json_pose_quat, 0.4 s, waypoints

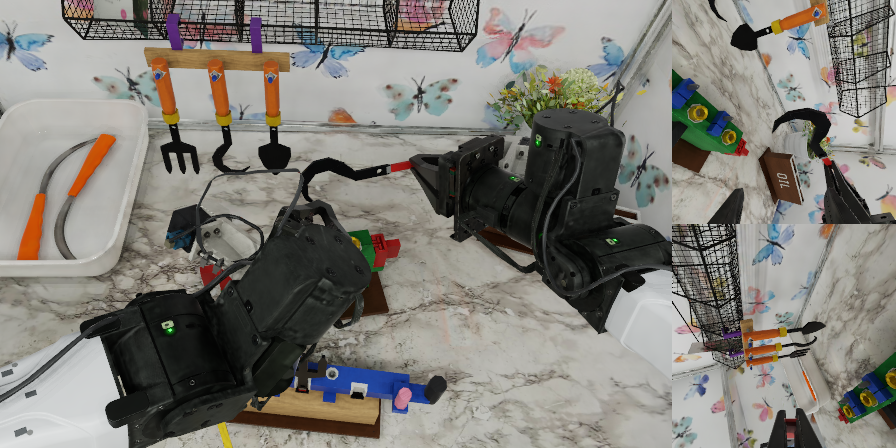R 399 -140 276, 76 54 -37, -34 -16 -93, 8. L 299 -12 279, 89 -21 -40, 31 -36 88, 53. Camera 1 -4 698, 59 -7 -80, -3 -100 6
{"right": {"position": [0.399, -0.140, 0.276], "rotation": [0.508, -0.721, 0.403, -0.242], "gripper": 0.008}, "left": {"position": [0.299, -0.012, 0.279], "rotation": [0.378, 0.722, 0.423, 0.396], "gripper": 0.053}}

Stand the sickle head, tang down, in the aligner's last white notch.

{"right": {"position": [0.389, -0.110, 0.283], "rotation": [0.571, -0.673, 0.421, -0.211], "gripper": 0.000}, "left": {"position": [0.315, -0.019, 0.303], "rotation": [0.437, 0.670, 0.477, 0.363], "gripper": 0.054}}
